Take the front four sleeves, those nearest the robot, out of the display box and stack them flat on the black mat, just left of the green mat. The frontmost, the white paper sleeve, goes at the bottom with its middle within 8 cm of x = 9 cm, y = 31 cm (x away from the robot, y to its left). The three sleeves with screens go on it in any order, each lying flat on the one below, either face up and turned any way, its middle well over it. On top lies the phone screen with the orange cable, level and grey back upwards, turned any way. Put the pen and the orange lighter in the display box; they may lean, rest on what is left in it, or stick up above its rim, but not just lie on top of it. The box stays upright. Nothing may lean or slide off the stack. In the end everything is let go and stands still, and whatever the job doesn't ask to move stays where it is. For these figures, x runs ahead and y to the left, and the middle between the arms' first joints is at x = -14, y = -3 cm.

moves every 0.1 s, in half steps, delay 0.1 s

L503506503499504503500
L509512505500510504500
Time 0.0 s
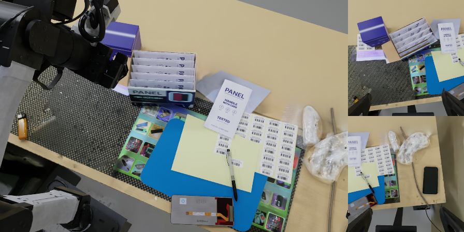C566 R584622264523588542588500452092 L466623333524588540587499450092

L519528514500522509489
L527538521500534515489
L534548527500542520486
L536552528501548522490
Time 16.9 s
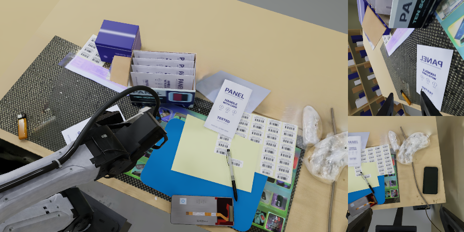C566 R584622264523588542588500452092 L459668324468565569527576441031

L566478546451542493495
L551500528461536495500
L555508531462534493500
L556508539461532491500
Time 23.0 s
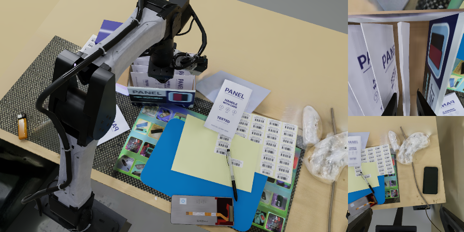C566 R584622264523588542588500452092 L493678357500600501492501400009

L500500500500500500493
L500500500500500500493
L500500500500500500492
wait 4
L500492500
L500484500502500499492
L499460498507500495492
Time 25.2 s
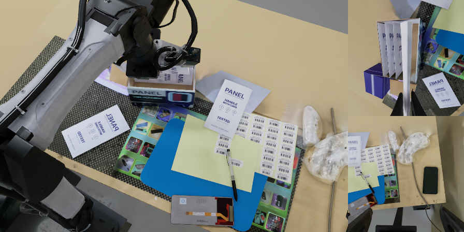C566 R584622264523588542588500452092 L486645345510595531495532405009

L425498448527474508492
L444490461524480505492
L443490464526480504492
L438498464526478504492
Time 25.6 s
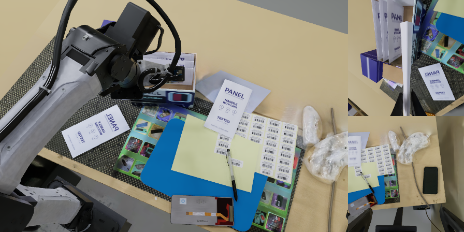C566 R584622264523588542588500452092 L476646337502590543502543410009

L425504452527474506492
L442496466524478505492
L440496467524478505492
L436502464527476506492
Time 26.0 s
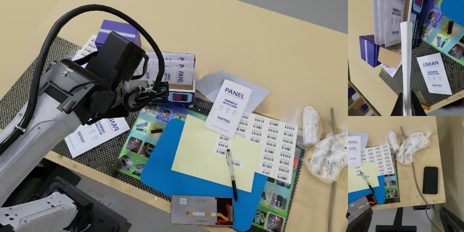C566 R584622264523588542588500452092 L467648331495586551508551414009

L425506454529474507492
L441498469526478504492
L440504472527476506492
L436516469529474507492
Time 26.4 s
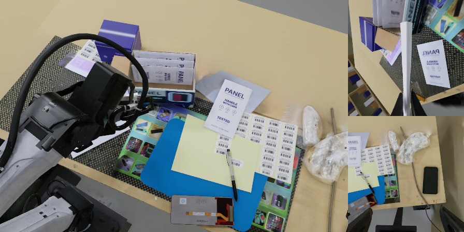C566 R584622264523588542588500452092 L457650323486579559514561422009

L435522465529474507492
L446534482534472507492
L461554495534470507492
L467560499530470509492
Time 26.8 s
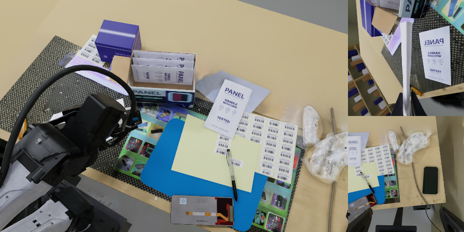C566 R584622264523588542588500452092 L450658319477570567518571432009

L473564503529470507492
L481562511533470505492
L482566510529472507492
L482550508525476507492
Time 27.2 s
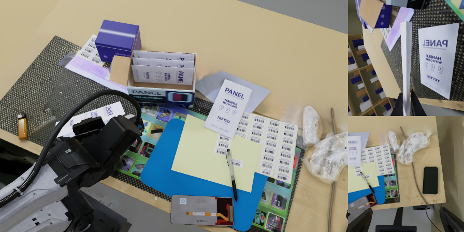C566 R584622264523588542588500452092 L449670320468563571521578441009

L483536505523478503492
L487528506522482501492
L489526505520486502492
L488522503518488501492
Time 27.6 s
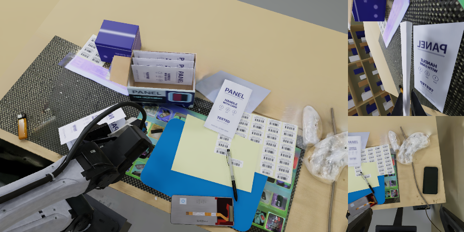C566 R584622264523588542588500452092 L448679321460557572523582448009

L488516503516490502492
L490510502514492503492
L490508502514492503492
L491508500512494502492
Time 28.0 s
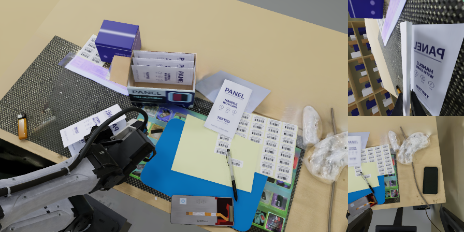C566 R584622264523588542588500452092 L448683321457554572524584452009

L491508500512494502492
L491508500511494500492
L491502500511496500492
L490500498507498501492
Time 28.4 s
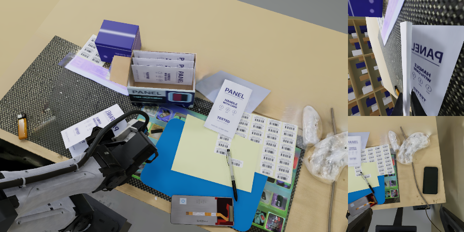C566 R584622264523588542588500452092 L448685321455552573524585454009

L490498498507498501540
L492498497505498502540
L492496497505498502538
L493496499506498499514
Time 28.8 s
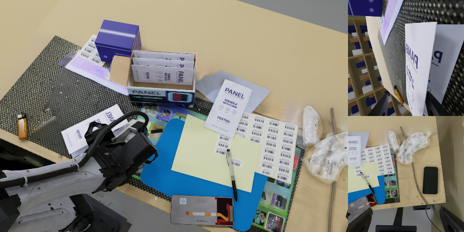C566 R584622264523588542588500452092 L447685321455551573524586455050

L493496499506498499507
L498496501
L501494502
L501496502
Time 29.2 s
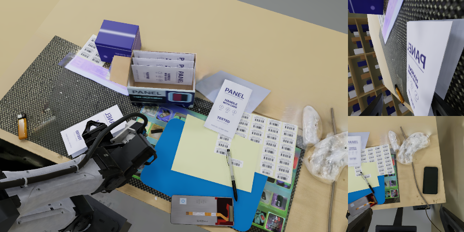C566 R584622264523588542588500452092 L447685321454550574524587456060

hold
hold
hold
hold
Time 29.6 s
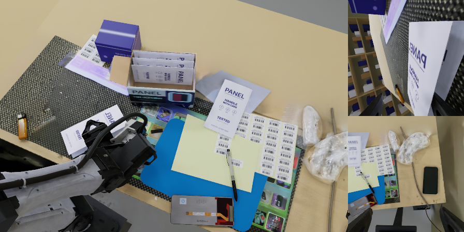C566 R584622264523588542588500452092 L447685321454549574525587458060

L505500491
L511500484
L522492475497500499500
L536482473498500494500
L555458500495504483489
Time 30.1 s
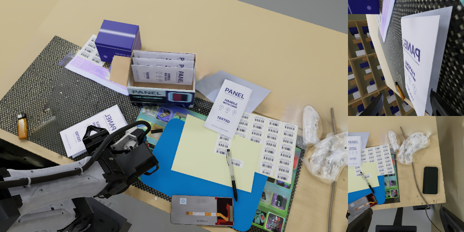C566 R584622264523588542588500452092 L447685317454550573518586452060

L562446521489506474489
L562434538474516476482
L558430547461524486487
L557430551453534492483
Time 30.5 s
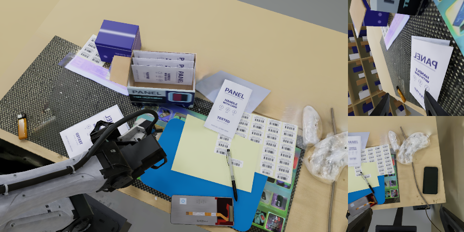C566 R584622264523588542588500452092 L455676320462557573528582450041

L560436552449540494489
L565452554448544492491
L571470558450544491495
L560488542458538494500
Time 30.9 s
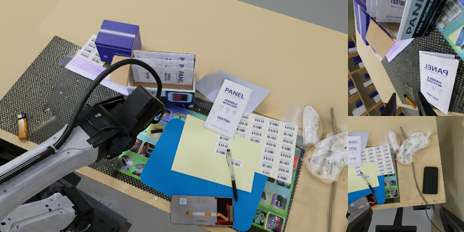C566 R584622264523588542588500452092 L462665330473573563525568431025

L562494543461536491500
L564496551462534488500
L562494552468530488500
L562496552468530486500
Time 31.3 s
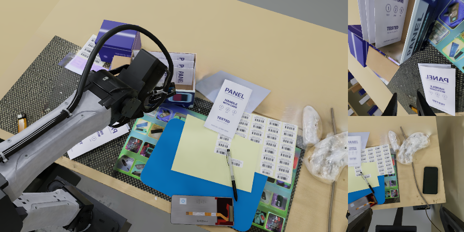C566 R584622264523588542588500452092 L471664340483585550516552416023

L565494554465532485500
L561492554471528484500
L563494555469528483500
L567494558467530484500
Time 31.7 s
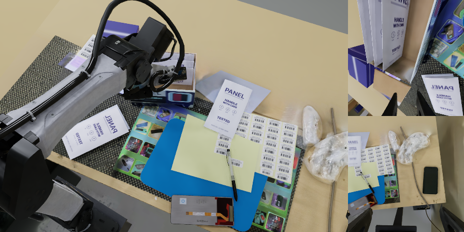C566 R584622264523588542588500452092 L477663347490592539509540409023

L562494556472526482500
L559500551472526482500
L555498546473524483500
L553500547475524483500
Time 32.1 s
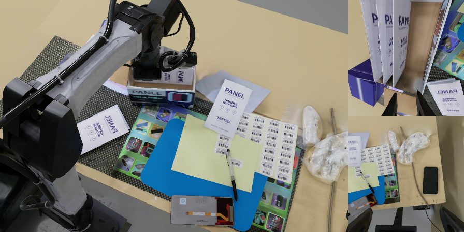C566 R584622264523588542588500452092 L485663356496597525501526403023

L540504533480518485500
L532512523484516487500
L525516517484512489500
L522520515483510492500
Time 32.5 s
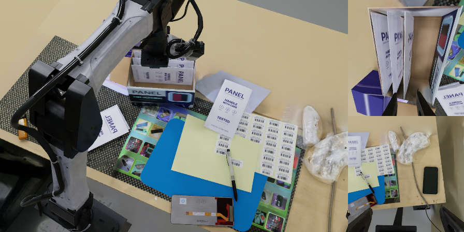C566 R584622264523588542588500452092 L490664362501599517495517402023

L519520514483508492500
L516516513487508490500
L513516510490506491500
L511516506491506493500
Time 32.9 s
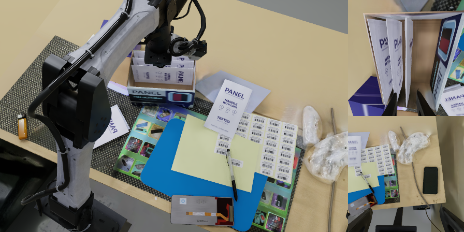C566 R584622264523588542588500452092 L492667363501599512493512401023

L511520504489504494500
L510516502491504493500
L508512503492504492500
L508506503492504492500
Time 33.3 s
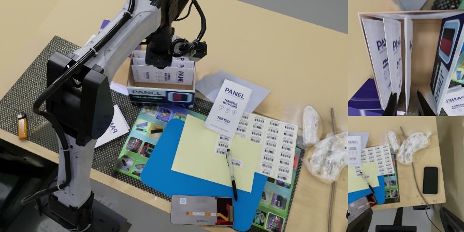C566 R584622264523588542588500452092 L492669363500599510493510401023

L507506501492504492500
L508506503494504492500
L510506502492504492500
L507504501493504494500
L504502500496502495500
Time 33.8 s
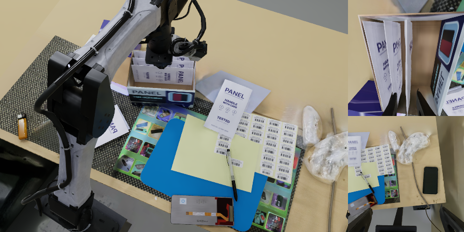C566 R584622264523588542588500452092 L492669364502600508492508401023

hold
hold
hold
hold
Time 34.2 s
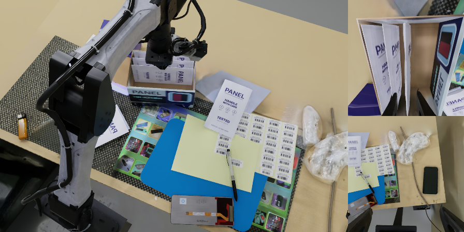C566 R584622264523588542588500452092 L493670363503600507492507401023

hold
L501504502
L501510502499500503500
L501514502
L501520502497500503500
L500524500495500504500
L499522498495500504500
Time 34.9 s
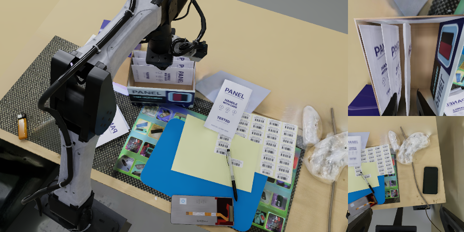C566 R584622264523588542588500452092 L493671364503600505492505401023

L500522500
L500522500497500503500
L497522499495500504500
L497526499493500505500
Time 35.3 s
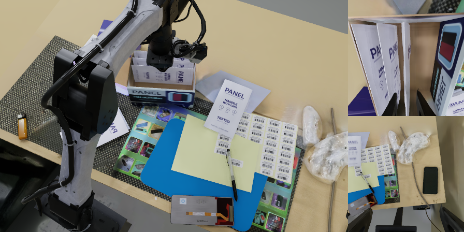C566 R584622264523588542588500452092 L493673363502600503491504400023

L497528499493500505500
L498522501
L499516498
L497514499
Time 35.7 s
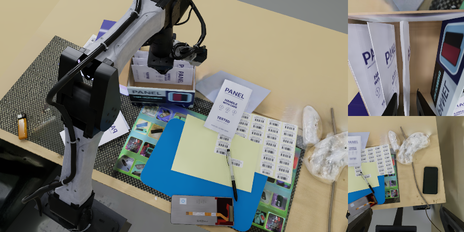C566 R584622264523588542588500452092 L493676363501600501491501400023

L497514497
L497514497
L497514497
L497514497
L496514495
L496512495
L498508494
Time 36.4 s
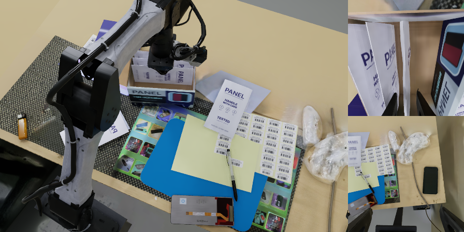C566 R584622264523588542588500452092 L493677363501600501491501400023

L499504498
hold
hold
L500500500498500501477
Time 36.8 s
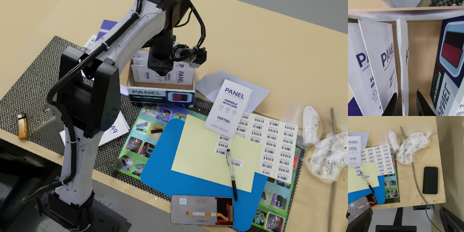C566 R584622264523588542588500452092 L493678363500600500491500400023

L500500500498500501477
L500498500500500500493
L501500502500500500493
L501500502500500500493
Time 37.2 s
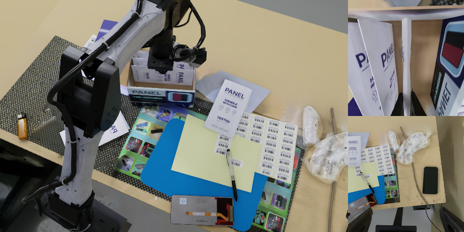C566 R584622264523588542588500452092 L492678363500600500492500400009

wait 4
L501490502
L500482500504500498493
L499460498507500497493
L498436496513500494492
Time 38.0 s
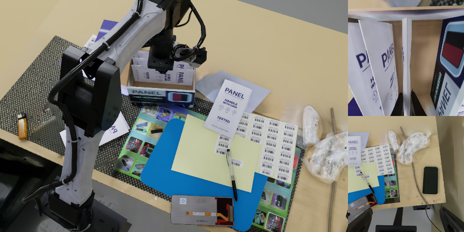C566 R584622264523588542588500452092 L493678363500600500491500400009

L498406494518502490492
L496374491525502487492
L497346493531500482492
L497332493535500480492
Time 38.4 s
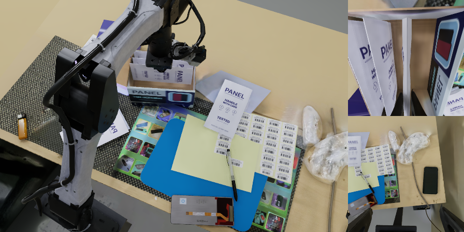C566 R584622264523588542588500452092 L492672362501600502491502400009

L495340478538500481492
L492356462540500482492
L477390436538496488492
L466426421537490495492
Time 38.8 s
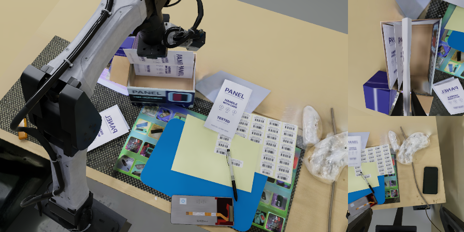C566 R584622264523588542588500452092 L490651360509598520492520402009

L465454419530488498492
L454474429527484501492
L439488435526478504492
L430494435527476506492
